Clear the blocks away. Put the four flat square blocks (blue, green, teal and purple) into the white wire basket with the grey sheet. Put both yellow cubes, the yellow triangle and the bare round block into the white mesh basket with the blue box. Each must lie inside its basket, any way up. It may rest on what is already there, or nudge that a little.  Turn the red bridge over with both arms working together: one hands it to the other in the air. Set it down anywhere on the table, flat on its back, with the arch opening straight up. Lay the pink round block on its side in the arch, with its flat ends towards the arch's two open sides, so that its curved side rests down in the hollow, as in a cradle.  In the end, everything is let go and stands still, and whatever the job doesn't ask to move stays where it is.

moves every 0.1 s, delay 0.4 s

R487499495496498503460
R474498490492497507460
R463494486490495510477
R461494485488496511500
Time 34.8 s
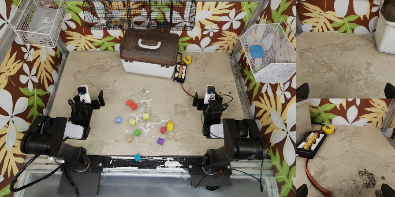C561 R572714370509529595599491493096 L419708375507520598600500493095

R464500485485498510500
R465505484482499508500
R466505482482499507500
R467503482483500506500
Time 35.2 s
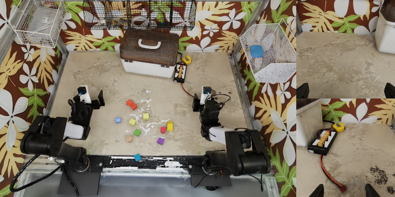C561 R561711367500534594600497501054 L419708375507520598600500493095

R468501482484500505500
R468499482485500504500
R468497482486501502500
R468496482487501501500
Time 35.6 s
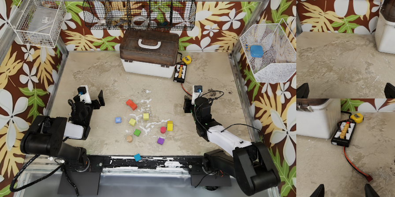C561 R547711363490548587600506508054 L419708375507520598600500493095

R468497483488502500500
R469500484488503499500
R469501484489503497500
R469500484490504497500
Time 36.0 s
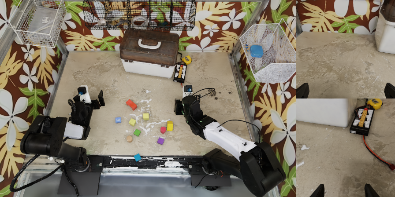C561 R535710358484557580599510512054 L419708375507520598600500493095

R470500484491504496500
R471501485492505496500
R471504485494506495500
R471505486495507494500
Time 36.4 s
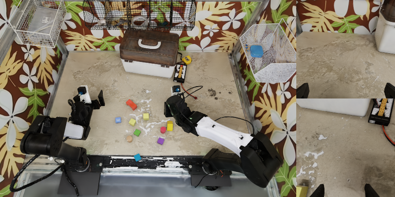C561 R520709352482567572598511514054 L419708375507520598600500493095

R471508486496508493500
R475509488498508493500
R486506492499508494500
R492508494500508494500
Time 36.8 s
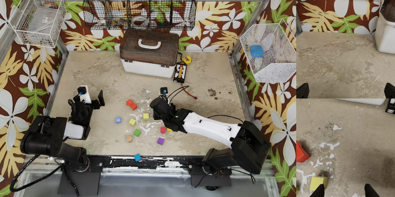C561 R507711347484574566599509514054 L419708375507520598600500493095

R494507497501508495500
R492508497502507495500
R494507497502506495500
R497505498502505496500
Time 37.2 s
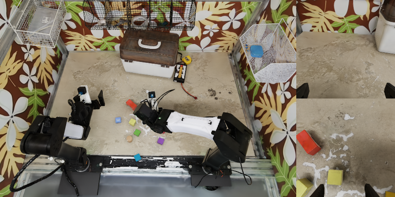C561 R498714344489577563599505511054 L419708375507520598600500493095

R499503500503505496500
R500503500503504496500
R500504500503504496500
R500504500503504496500
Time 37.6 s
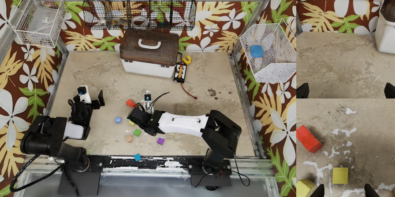C561 R494718342494578563600502507054 L419708375507520598600500493095

R499504500503504496500
R500502500503503497500
R502499501502503497500
R504497502502502497500
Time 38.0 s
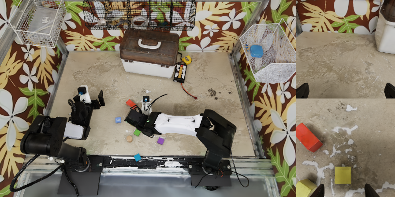C561 R493720342497577563600501505054 L419708375507520598600500493095

R504497502503502497500
R504497502503502497500
R504497502502502497500
R503498501502501497500
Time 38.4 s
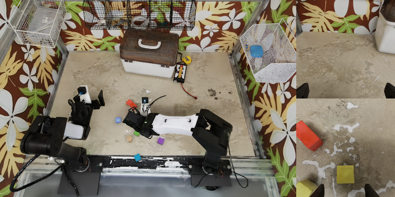C561 R491721342497577563600501503054 L419708375507520598600500493095

R503499500501501497500
R502500500
hold
hold
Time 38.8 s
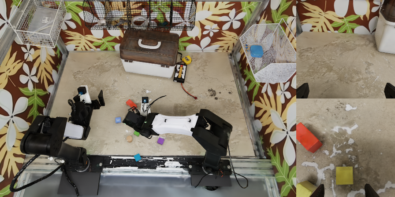C561 R492721342499576565600499502054 L419708375507520598600500493095

hold
hold
hold
R498508503500499501500
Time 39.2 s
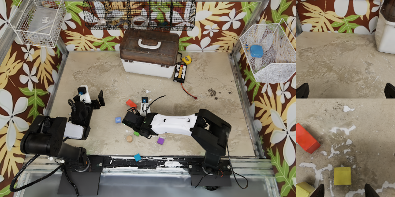C561 R493721342501576565600497502054 L419708375507520598600500493095

R497515506
R497515507500498501500
R499518507
R500518506
R500517506
R500517505
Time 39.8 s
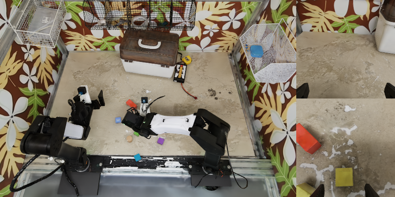C561 R491723343500576565600498502054 L419708375507520598600500493095

R501515504
R501514504
R501513503
R501513503498498500500
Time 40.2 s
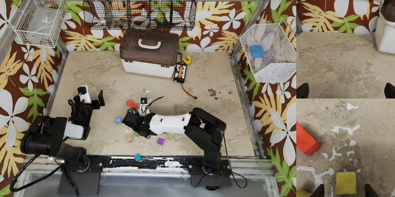C561 R491726345500575566600497503054 L419708375507520598600500493095

R502514503498498500500
R502513502498498500500
R502512500498498500500
R501510499498498501500
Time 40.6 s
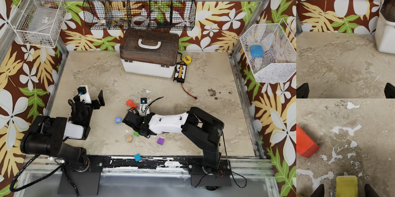C561 R491728346500575566600498503054 L419708375507520598600500493095

R501508499497498501500
R502508499497498501500
R502508499497498500500
R502507498497498500500
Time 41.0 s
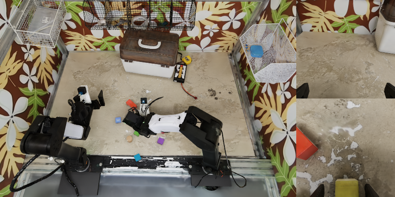C561 R491730347500575567600497503054 L419708375507520598600500493095

R501506498
R500504498
R500502499
hold
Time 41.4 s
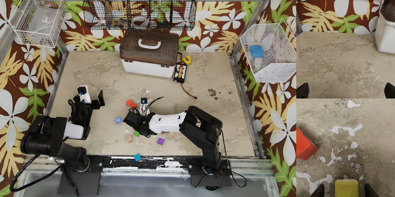C561 R491730347500575566600498503054 L419708375507520598600500493095

hold
hold
hold
R500499501501500500460 L500500500500500500460
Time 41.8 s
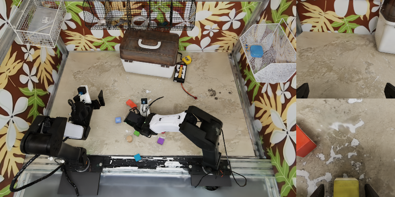C561 R491732346499576565600498505054 L419708375507520598600500493095

R500499501501500500460 L500500500500500500460
R500499501501500500465 L500500500500500500478
R500499500500500500471
R500499500500500500471
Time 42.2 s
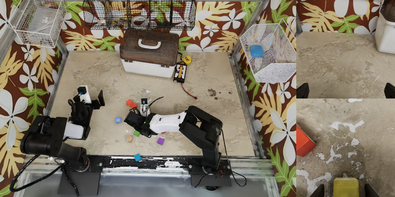C561 R491732346498576564600498505035 L419708375507520598600500493077

R500499500500500500471
hold
hold
L513499493495504498500
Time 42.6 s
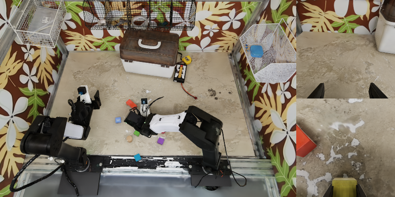C561 R491732346498576565600498505029 L419708375507520598600500493055

L525499486490508496500
R500485500 L536497480486511495500
R500471500501500500490 L538502477482512494500
R502457501502500501490 L538512478477512495500
R502444503503501502490 L537515477475512496500
R506439506504502503490 L537514476474512498500
R512442507504503502490 L537511474475511499500
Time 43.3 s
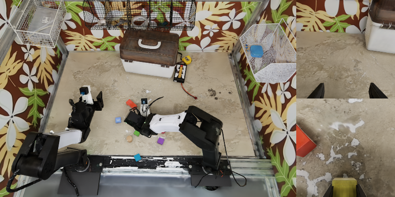C561 R492732346499577564600497505029 L427704370516523596599496484055

R521449508504505500490 L536507474477511499500
R526452510504506499490 L536505473478511500500
R529453512504507499490 L534504473478510501500
R531453513505507500490 L535500474479510501500
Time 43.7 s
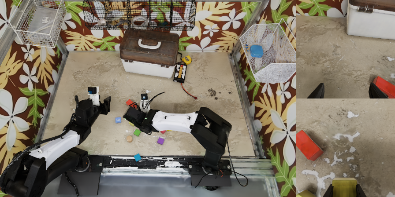C561 R492717347497575566600500504029 L441705362532543585595488470055

R534454514506508500490 L535500474479509503500
R535455513506508500490 L534501474479509504500
R535457514506509500490 L533501473480508505500
R536458515506509500490 L532500473481508505500
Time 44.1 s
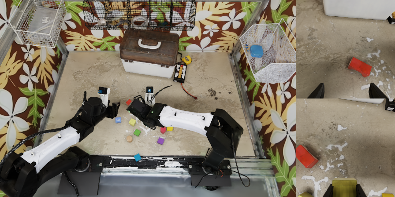C561 R500706350501574567600500498029 L454705354543558569590482460055

R537459515507510500490 L532499473481507506500
R538459515507511500490 L532499473482507507500
R537459514507511500490 L532499474482506509500
R538459514507511500490 L531500473482506510500
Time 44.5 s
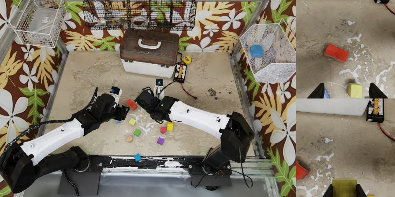C561 R510697354507572569599500489029 L466705347547572552586478453055

R538460514507511500490 L530501473483504511500
R539460513507512500490 L529502472483504512500
R539460513507512499490 L528504472484503513500
R539460513506512499490 L527505472484502514500
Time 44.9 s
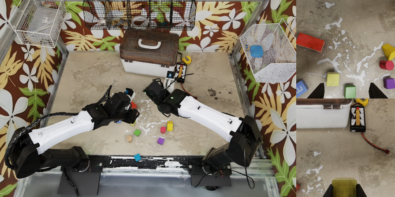C561 R521688359515570570598501478029 L479704339545582535582476448055

R539460512506512499490 L526507472484501516500
R539460512507512499490 L524509472485500517500
R539461511507512498490 L522512473486499518500
R539461510506513498490 L517515473487498519500
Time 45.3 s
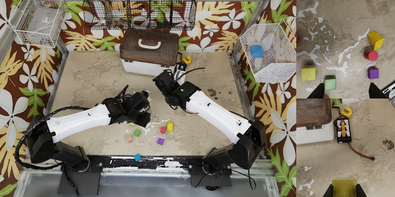C561 R531681363523568570595502468029 L490704333539589522581478446055

R539460511506513498490 L512517475488497519500
R539461511506513498490 L508518478489497518500
R539467512505513497490 L502518481491496517500
R537471512503513496490 L499518484492496515500
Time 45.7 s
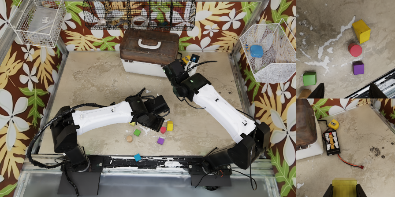C561 R542673368532565569590502456029 L502707325527596510582482446055

R536471513503513496490 L495515486493497514500
R536470513503513496490 L494513488494497512500
R538470511503513496490 L493507491496498510500
R538469511503513496490 L490503492497498508500
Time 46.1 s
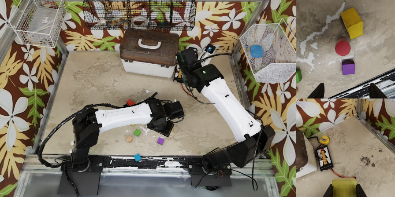C561 R555661372543561567582506442029 L510713320513599502585489449055

R537470510503512496490 L489500494498499507500
R535471510503511496490 L490499494498499506500
R525479506502508496490 L490499495498499506500
R522482505501507496490 L490499495498499506500
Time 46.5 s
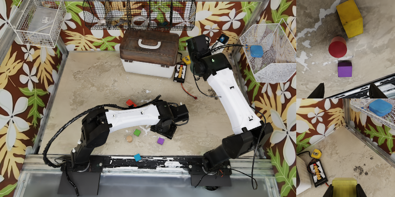C561 R567653377553558562573506432029 L511717318509600499587492451055

R519484504501507497490 L491500495498500505500
R519483505501507497490 L492502496499500505500
R518484503501506497490 L495502497499500503500
R515486501501505497490 L497502499
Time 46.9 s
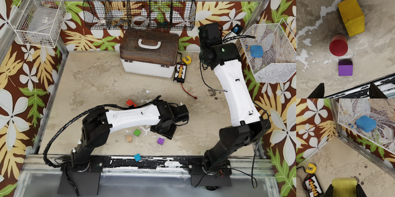C561 R576647380559556558566507426029 L511716318507600499587493452055

R512488500501504497490
R511488501501504497490
R511489501501504498490
R511489502501504498490
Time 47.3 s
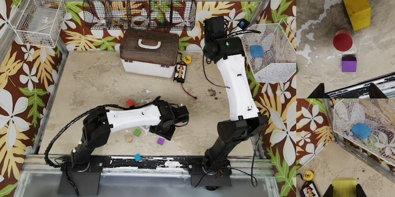C561 R580644383562555555563507423029 L509716317503600498587496452055

R511490501501504498490
R508491500501504498490
R506493499501503498490
R504494499501502498490
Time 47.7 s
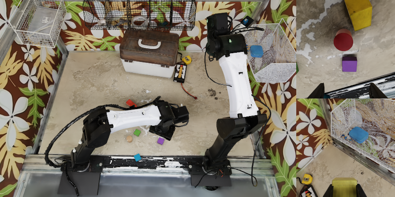C561 R583642383565554554560506421029 L509716317503600497587496452055

R504495498501502498490
R503495499502502498490
R503494499502502498490
R503495499
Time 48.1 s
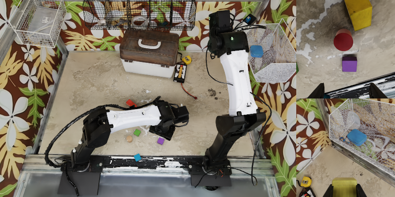C561 R585641384565554553559506420029 L509716317503600497587496452055

R502496499
R501496500
R500497500
R500497500
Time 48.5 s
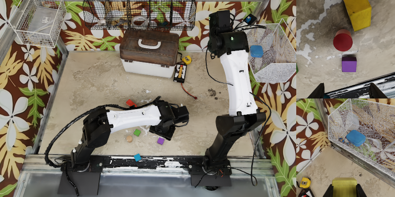C561 R585640384567553552559505419029 L509716317503600498587496452055

R500498501
R500498501
R500498500
hold
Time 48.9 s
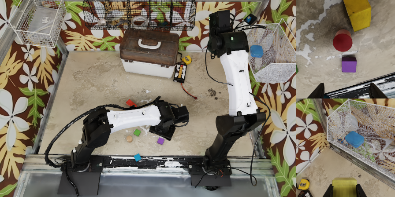C561 R586640383568553552558505419029 L509717317503600498587496452055

hold
hold
R514501501500505498490 L502511499
R528503503501509495490 L504523498
